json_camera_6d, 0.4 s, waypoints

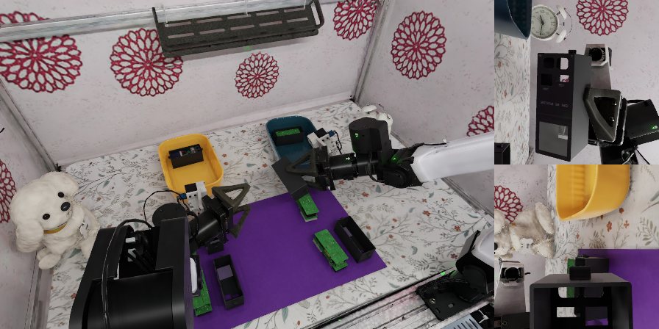R 114 22 695, -92 15 35, 37 54 75, 41. L -5 76 631, 75 -47 48, 0 -72 -70, 68. Camera 651, 0 -72 -69
{"right": {"position": [0.114, 0.022, 0.695], "rotation": [0.073, -0.825, 0.561, 0.373, 0.544, 0.751], "gripper": 0.041}, "left": {"position": [-0.005, 0.076, 0.631], "rotation": [-0.666, -0.520, 0.535, -0.002, -0.716, -0.698], "gripper": 0.068}}

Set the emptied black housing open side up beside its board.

{"right": {"position": [0.192, 0.036, 0.719], "rotation": [-0.098, -0.910, 0.404, 0.836, 0.145, 0.529], "gripper": 0.000}, "left": {"position": [-0.007, 0.083, 0.629], "rotation": [-0.666, -0.502, 0.552, -0.009, -0.734, -0.679], "gripper": 0.068}}
